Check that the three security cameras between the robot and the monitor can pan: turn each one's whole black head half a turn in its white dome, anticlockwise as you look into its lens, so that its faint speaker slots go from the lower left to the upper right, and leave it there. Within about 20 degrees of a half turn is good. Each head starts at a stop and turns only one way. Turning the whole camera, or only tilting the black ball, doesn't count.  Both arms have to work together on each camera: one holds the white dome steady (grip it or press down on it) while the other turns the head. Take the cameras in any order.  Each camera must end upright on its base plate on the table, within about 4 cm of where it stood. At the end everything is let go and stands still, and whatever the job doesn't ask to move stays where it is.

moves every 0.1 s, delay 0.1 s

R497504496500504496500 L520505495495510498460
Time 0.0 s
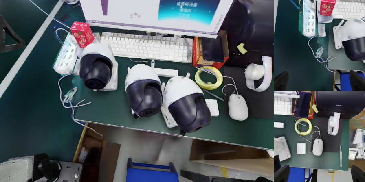C564 R594566299503589545600500493094 L419564314507588546599500485094

R495508493500508492500 L540510491491520497460
R482515485501506489500 L564514489487531496460
R473514479504504488500 L577514488486538496460
R468515476508500489500 L582512489489539497460
R467515477510499491500 L582509489491539497474
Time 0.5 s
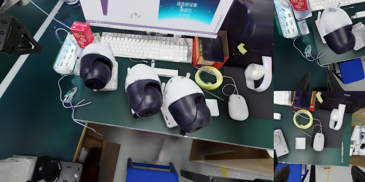C564 R583575292511591541599489498094 L442570314522593529587494452010

R468517480513497494500 L582509489493537498491
R468517482515495497500 L581508489495536498500
R468517483517494501500 L581510487497535499500
R467515484519493504500 L581509487499534499500
R465515486520492508500 L582509488501532498500
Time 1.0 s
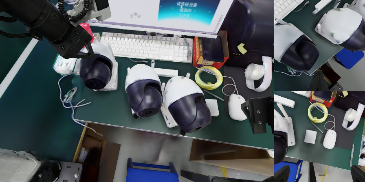C564 R566586281505585553597484516094 L476576310530595509555490417000

R465515488521491511500 L583510489503531497500
R465515491521492516500 L583511488505529496500
R464514493522493519500 L583511487507528495500
R464512496521496523500 L581511487508526493500
R464510498521498525500 L579511487509524492500
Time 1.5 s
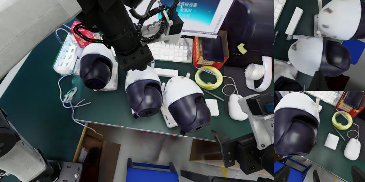C564 R552597273483573566593491535094 L506583304532595501523493403000

R469509500518501524500 L569509489508520492500
R474506500515502524500 L561508490508517492500
R481505498511501518500 L544506490505512494500
R487507496507499512500 L531505489502508497500
R493501499505500508500 L519501494501505498500
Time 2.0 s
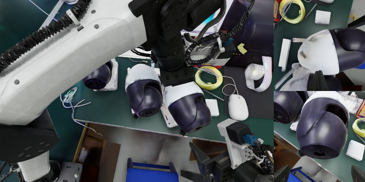C564 R539607268462558572589502546094 L530589298538593499499499400000

R497496502504502507500 L512499497501503498500
R499491504503503507500 L505499498
R499491503503503506500 L504499498
R500493503502503505500 L504499498
R500493503502503504500 L504499498
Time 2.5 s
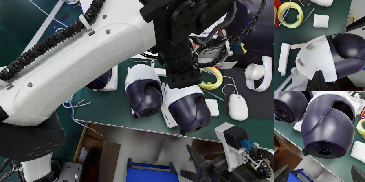C564 R538607268460556573589503546094 L532589297539592499498500400000

R500494503502503504500 L504499498
R500496502501502503500 L504499499
R500497501 L504500499
L502500500
hold
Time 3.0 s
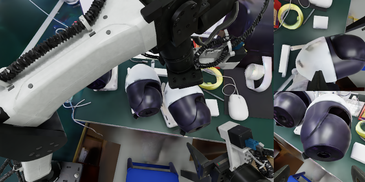C564 R538606269460554574590506544094 L533589297539592499497501400000

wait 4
R496500505501502501500 L501503499499499500507
R492500511503505502500 L501507498
R491503514502506500500 L501509498
R494508515501507496500 L500512496
R496506514500506496500 L499509495
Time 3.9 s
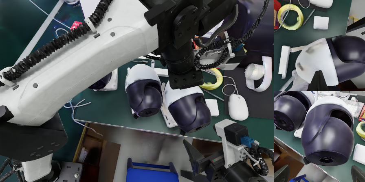C564 R536606271462552576591507540094 L534591297539592499496501400000

R497505512499505496500 L499506495
R498503511499505496500 L497502496
R498502510499504496500 L494504494
R498500509499503497500 L490508493
R498496508 L489510492
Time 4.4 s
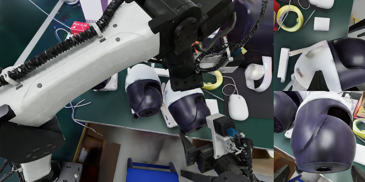C564 R537610276472556578594501533094 L535593298541591501496502400000

R497494506500501499500 L488511492498498502500
R496495504 L487514491497498504500
R496495503 L486517491496499505500
R497495503500500498500 L485519491496499506500
R497495503 L484520491495498506500
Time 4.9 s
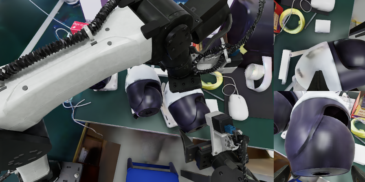C564 R537610277474556578595501531094 L536593298545589503496505400000

R498495503 L484520491495498507500
R498493503 L484520491494499507500
R498492502500500499495 L484520491494499508500
R498492502500500500495 L484520490494499508500
R498493502500500499494 L484520490494498508500
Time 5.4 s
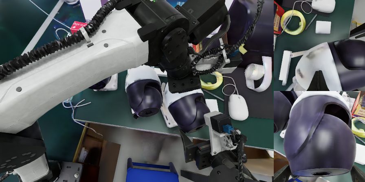C564 R537610277474557578595500531090 L536593298546589504496506400000

R499495502500500499494 L484520490494498508500
R501499501500499498494 L484520490494498508500
R500500500500499498494 L484520490494498509500
R499500499500498499494 L484520490494499509500
R499500499500499499495 L484520490494499509500
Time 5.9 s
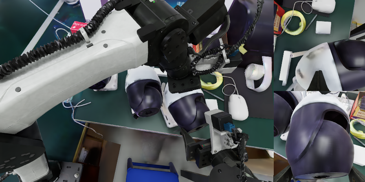C564 R537609277475556579595500530084 L536593298546588504496506400000

R499500499500499499495 L484520490494498509500
R499500499500499499507 L484520491494498509500
L484520491494499508500
L485519491494499508500
R506500501503501490500 L482522490494499508500
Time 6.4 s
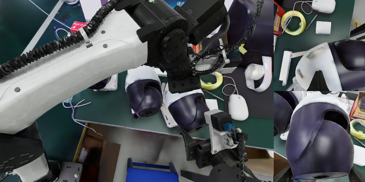C564 R537609277475556579595499530084 L536593298547588504496506400000

R513500504507502479500 L479524489494499509500
R515499504510502470500 L480524489494499509500
R515498504512503465500 L480524489493499510500
R514497504514503464500 L479524489493499511500
R514496503514503465500 L479524489492499511500
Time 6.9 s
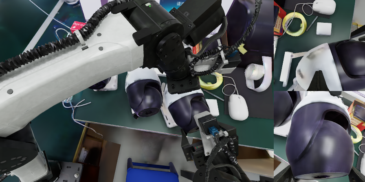C564 R538609278489556582591472532084 L536593298549587505497508400000

R513495503514503466500 L480524489492499511500
R512494503514503466500 L480524489492499511500
R512493503515502466500 L480524489492499511500
R511493503515501468500 L479524489492499511500
R508494502513500470500 L479524489492499511500
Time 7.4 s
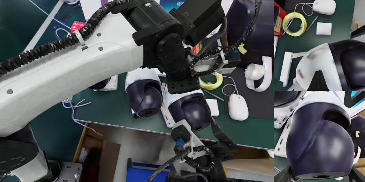C564 R539608278512542590564427525084 L536593298549587505497508400000

R506494502513500471500 L480524489492499511500
R503498501509500477500 L480524489493499511500
R500503500506499482500 L480524489493499511500
R501503500504500491500 L479524489493499511500
R501503500503500496500 L479524489493499511500
